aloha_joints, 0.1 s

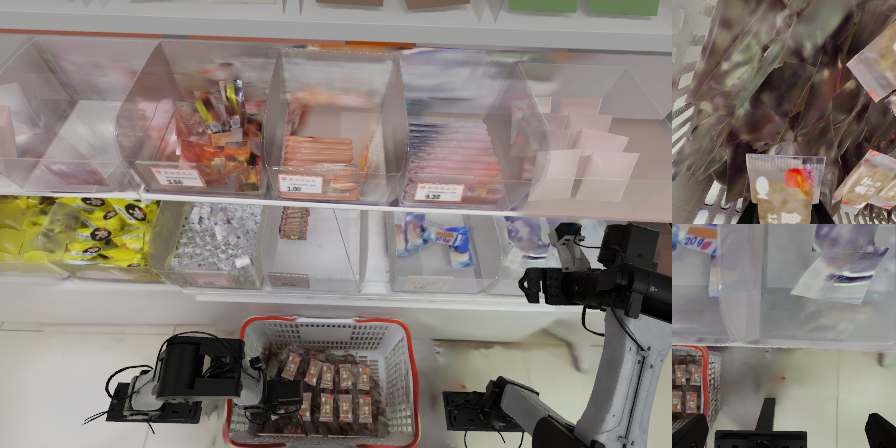R joints -20 64 90 -90 -9 -20, 200 -445 183, 45 0 -89, 2 -100 1, 95. L joints -86 124 38 0 0 -112, 22 140 -263, 1 -6 -100, 44 -90 6, 30. Camera -104 -8 838, 55 -1 -83, 2 -100 2
[-1.495, 2.173, 0.666, 0.000, -0.001, -1.956, 0.32, -0.357, 1.118, 1.566, -1.578, -0.157, -0.343, 1.00]

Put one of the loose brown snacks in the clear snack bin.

[-1.494, 2.163, 0.664, 0.000, 0.000, -1.955, 0.25, -0.357, 1.118, 1.566, -1.578, -0.157, -0.343, 1.00]
